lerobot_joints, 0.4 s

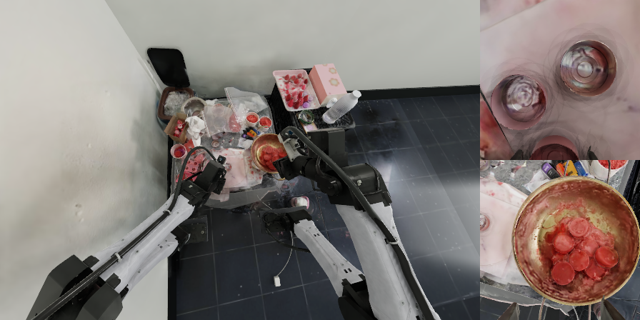R joints 5 58 61 -65 -7 -13, 233 -186 195, 45 17 -88, 35 -94 0, 60. L joints -39 77 34 -25 -3 -8, 219 66 24, 34 -20 -92, -50 -86 0, 44. Camera 112 2 654, 28 -8 -96, -11 -99 5
{"right_j1.pos": 5.1, "right_j2.pos": 58.4, "right_j3.pos": 60.7, "right_j4.pos": -64.7, "right_j5.pos": -7.1, "right_j6.pos": -12.9, "right_grip.pos": 65, "left_j1.pos": -38.8, "left_j2.pos": 76.9, "left_j3.pos": 33.9, "left_j4.pos": -24.5, "left_j5.pos": -2.9, "left_j6.pos": -7.7, "left_grip.pos": 48}

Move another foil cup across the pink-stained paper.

{"right_j1.pos": 5.1, "right_j2.pos": 58.4, "right_j3.pos": 60.8, "right_j4.pos": -64.7, "right_j5.pos": -7.1, "right_j6.pos": -12.9, "right_grip.pos": 66, "left_j1.pos": -39.0, "left_j2.pos": 69.3, "left_j3.pos": 33.7, "left_j4.pos": -24.4, "left_j5.pos": -3.1, "left_j6.pos": -7.8, "left_grip.pos": 47}
